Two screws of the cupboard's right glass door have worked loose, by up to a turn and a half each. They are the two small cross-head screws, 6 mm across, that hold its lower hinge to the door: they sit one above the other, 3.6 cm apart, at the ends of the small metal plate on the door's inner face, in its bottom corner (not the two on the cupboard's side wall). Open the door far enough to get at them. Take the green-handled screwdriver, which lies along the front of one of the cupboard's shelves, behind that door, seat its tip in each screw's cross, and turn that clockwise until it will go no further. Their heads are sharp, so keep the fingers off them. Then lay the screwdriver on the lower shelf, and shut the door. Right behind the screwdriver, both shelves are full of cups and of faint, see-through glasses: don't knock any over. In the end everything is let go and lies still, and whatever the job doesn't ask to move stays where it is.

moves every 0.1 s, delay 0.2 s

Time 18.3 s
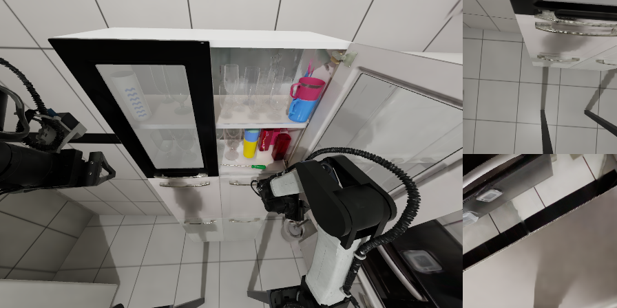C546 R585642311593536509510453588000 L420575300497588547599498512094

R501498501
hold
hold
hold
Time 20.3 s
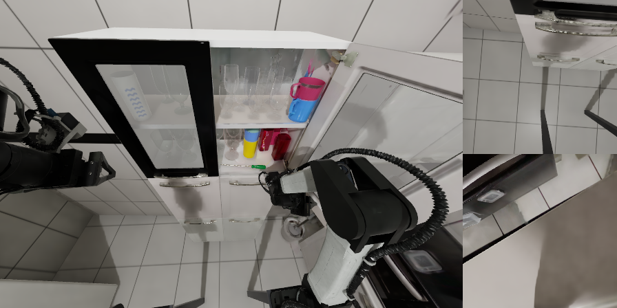C546 R591641313592539506514454588000 L420575300497588547599498512094

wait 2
R504500501502501499500
R507500502503502499500
R508500502504502499500
R511500503504503499500
R514500503505504499500
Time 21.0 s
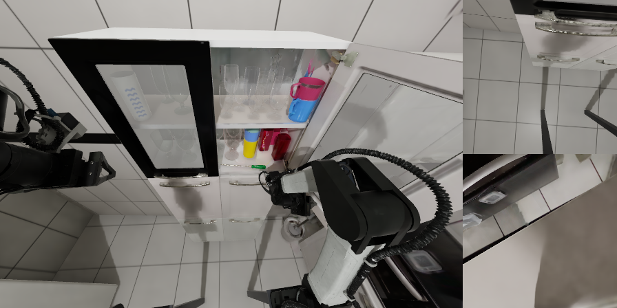C546 R591641313591540505514456588000 L420575300497588547599498512094

R515500503506505498500
R518499504507505497500
R520498505508506496500
R500500500500500500500
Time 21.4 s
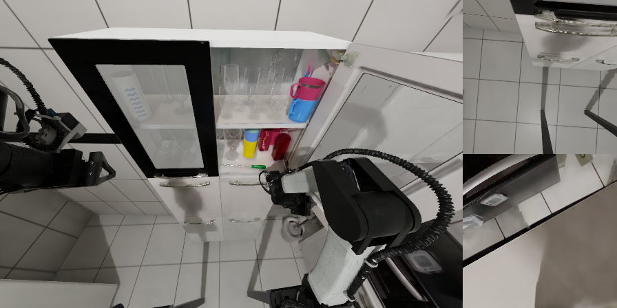C546 R591642314591542505515457589000 L420575300497588547599498512094

R500500500500500500500
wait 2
R481506500501497504516
R461512500501494508516
R445522505501490515512
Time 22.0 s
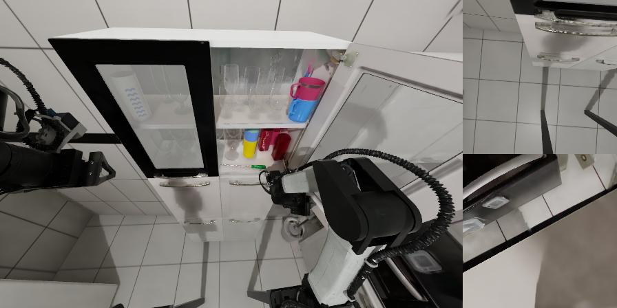C546 R591642314590543505516457589002 L420575300497588547599498512094

R436532508499487523500
R436538511498486529500
R434540517500484533500
R431535525502481535500
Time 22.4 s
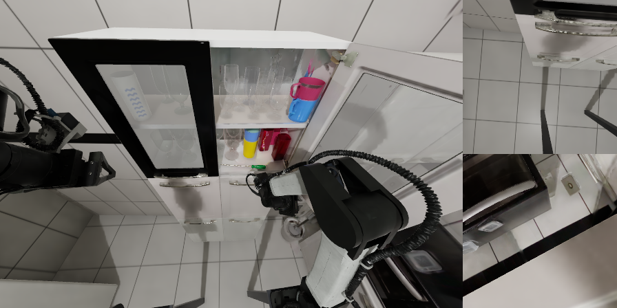C546 R577646317583553517509456589015 L420575300497588547599498512094

R427530529504479537500
R427520534506477535500
R427513537508476534500
R431500542512477530500
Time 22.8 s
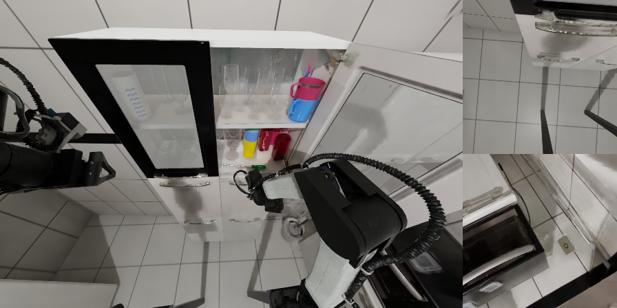C546 R560654325561573532508455589015 L420575300497588547599498512094

R434488547515478528500
R440475552518481524500
R443464557520482523500
R447453560523484521500
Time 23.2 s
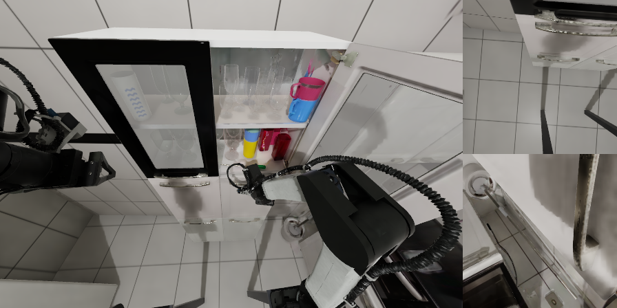C546 R546654336536580548504447585015 L420575300497588547599498512094

R451447559524485520500
R460459543518488516500
R470473528512491512500
R477485515507493509500
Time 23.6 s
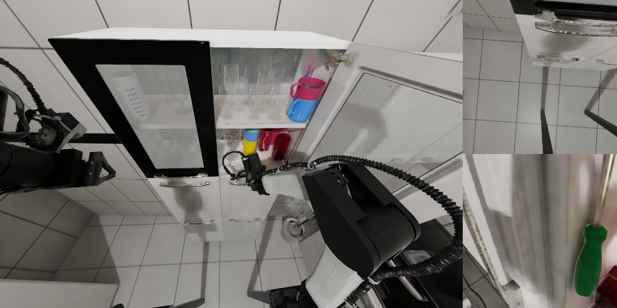C546 R536643351520573565504433574015 L420575300497588547599498512094

R481490510505494508500
R481490510504494508500
R481490510504494508500
R484491509504495507500
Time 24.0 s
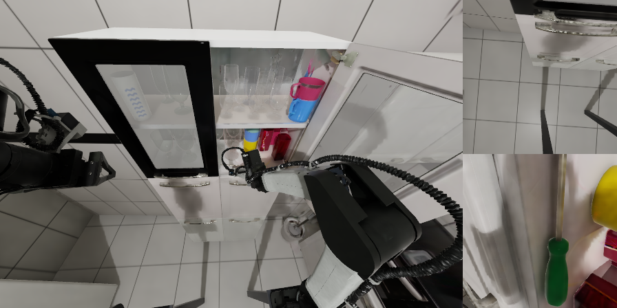C546 R534640354516571569504430571015 L420575300497588547599498512094

R488493507504496505500
R492495504502498503500
R495498501
R497499500
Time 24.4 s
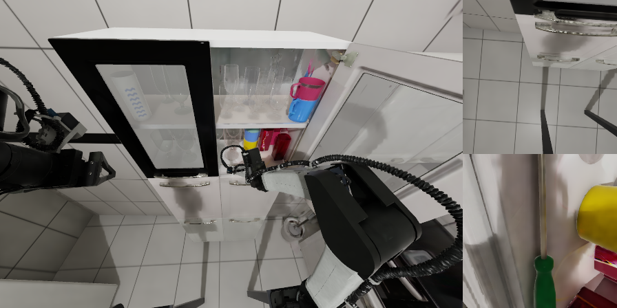C546 R530638356509569572505428569015 L420575300497588547599498512094

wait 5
R501501499
R501501499
R501502499
R501502498
R501502498
R501502498
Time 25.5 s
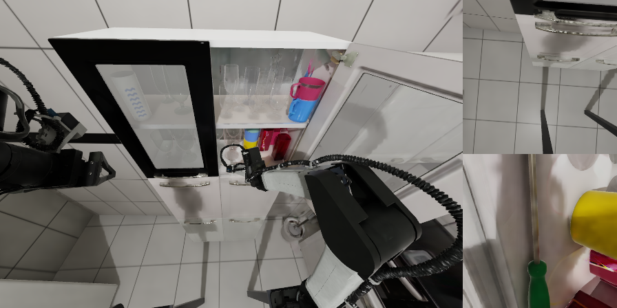C546 R529637357508569572506427568015 L420575300497588547599498512094

R501502498
R501502498
R501502498
R500507504
R498513510498499500500
R497518516497498500500
R496526518495498499500
R497535517493497498500
R499538515493497498500
R500532509494497498500
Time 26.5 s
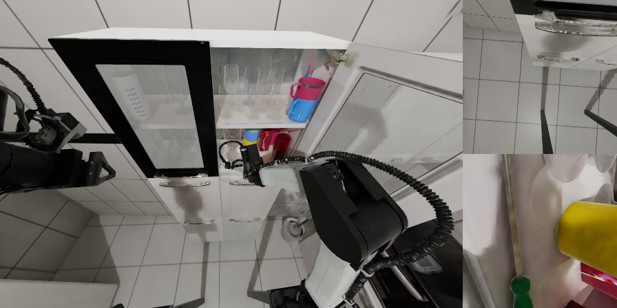C546 R527637362507568573507426567015 L420575300497588547599498512094

R501525504495498498500
R501520501496498498500
R502518501496498498500
R502519501496498498500
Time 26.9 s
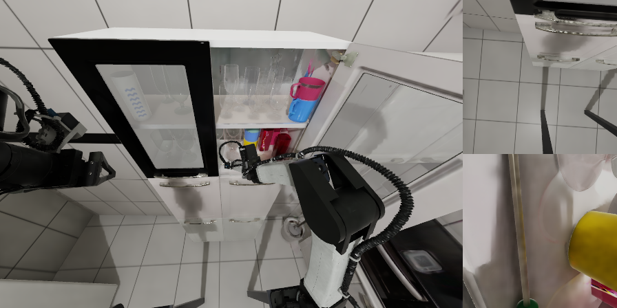C546 R527641365506570572506428569015 L420575300497588547599498512094

R502520500496498498500
R502518499496498498500
R502511500
R501503501
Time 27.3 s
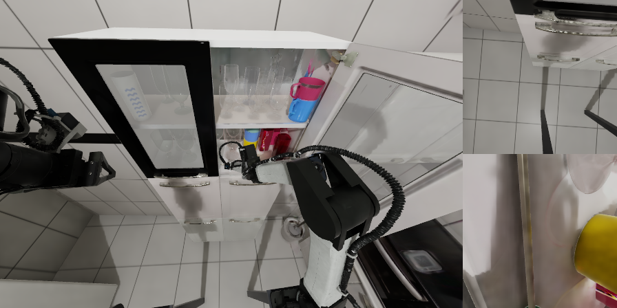C546 R527644365506571570505430571015 L420575300497588547599498512094

hold
hold
hold
R499500503
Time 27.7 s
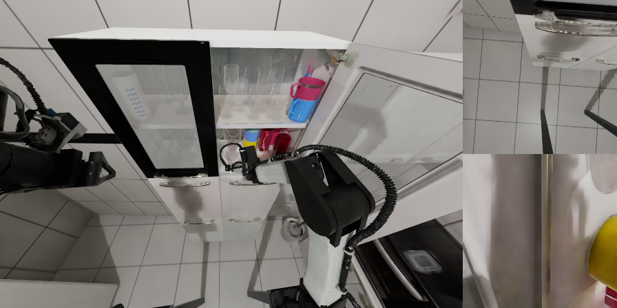C546 R527646365506572569503431572015 L420575300497588547599498512094

R499501505
R499503506
R499504506
R500504506
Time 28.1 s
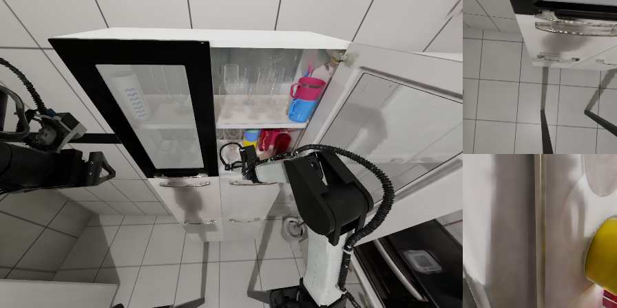C546 R527646366506572569503431572015 L420575300497588547599498512094

R500504506
R501504505
R501505505
R501506505
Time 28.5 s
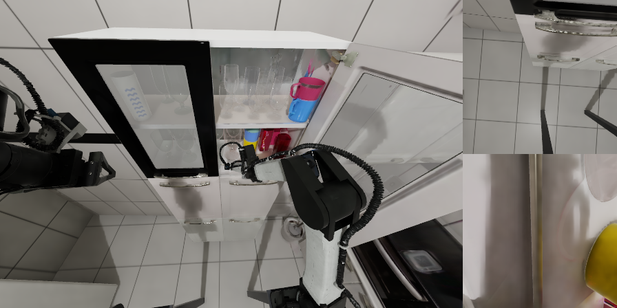C546 R527647368506572569503431572015 L420575300497588547599498512094

R500507505
R500508504
R501510503
R502512503
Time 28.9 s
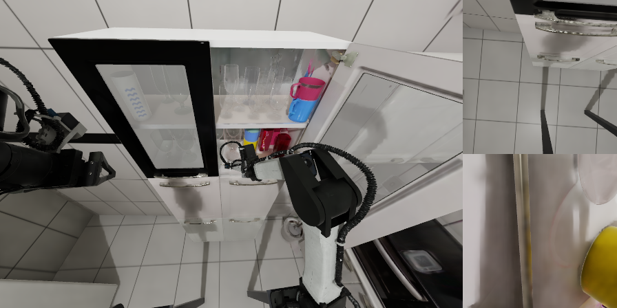C546 R527648370506571570504430571015 L420575300497588547599498512094

R502514502
R503515501
R500500500500500500500
R500500500
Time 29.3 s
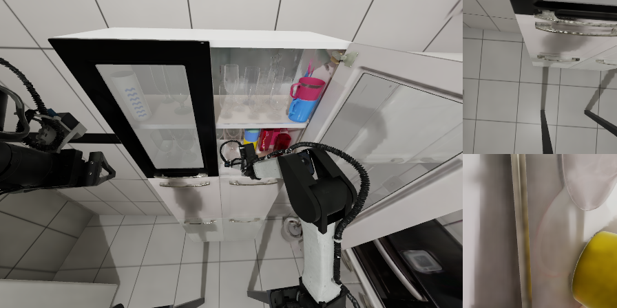C546 R526648373505570571504428570015 L420575300497588547599498512094

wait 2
R500501500
R500502501
R500502501
R501503500
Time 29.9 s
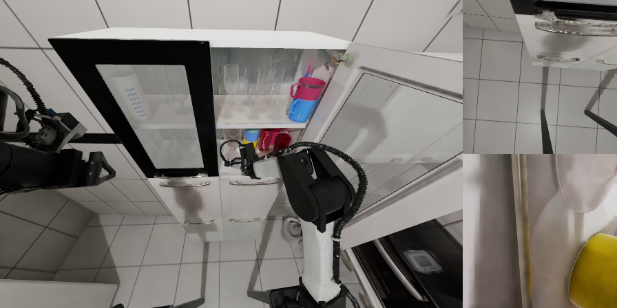C546 R526648373505570572504428569015 L420575300497588547599498512094

R501503499
R501503499
R501503498
R501503498
R501503498
R501503498
R501502498
R501502498
R501502499
R501502499
R501502498
R501502499
R501502499
R501502499
R501502499
R501502499
R501502499
R501502499
R501502499
R500502499
R500502499
R500501499
R500502499
R500502498500500500485
R500503498500500500485
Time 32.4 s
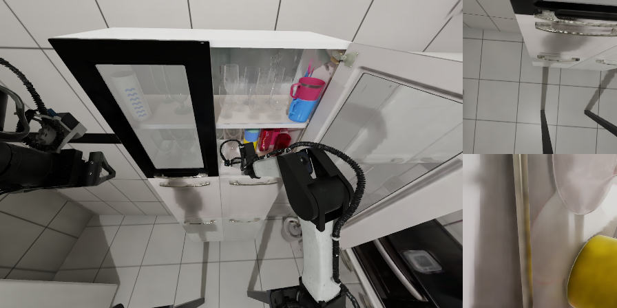C546 R526648374505570572504428569015 L420575300497588547599498512094

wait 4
R500497498
R500494497
R500491495
R500487493
R500488493
R500488493
R500488494
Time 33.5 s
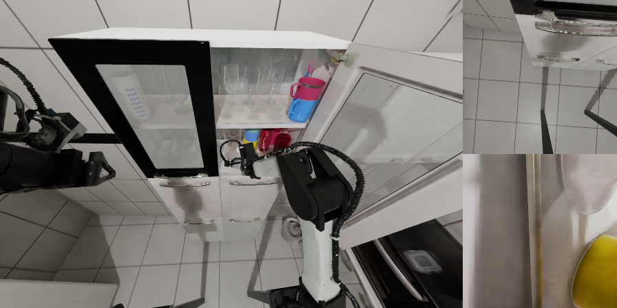C546 R526648373505570571504429570005 L420575300497588547599498512094

R500488494
R500488494
R499488496
R498488500
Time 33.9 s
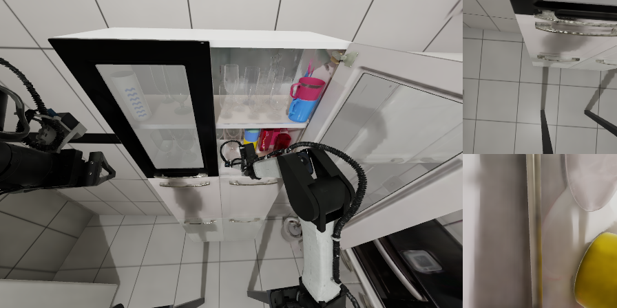C546 R527648372506571571504429570005 L420575300497588547599498512094

R498488502
R499489504503500501496
R498489506504500501496
R498490506504500501496
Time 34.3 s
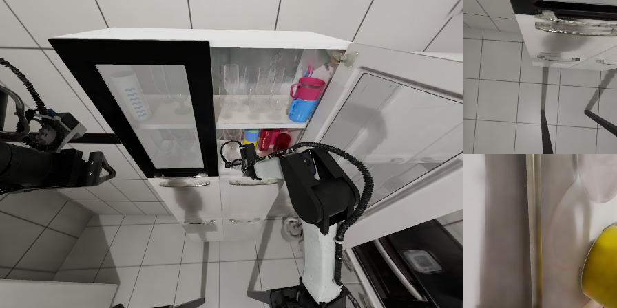C546 R527648370506572569504431572005 L420575300497588547599498512094

R498490506504500501496
R498491506504500501496
R498492506503500501496
R499494505
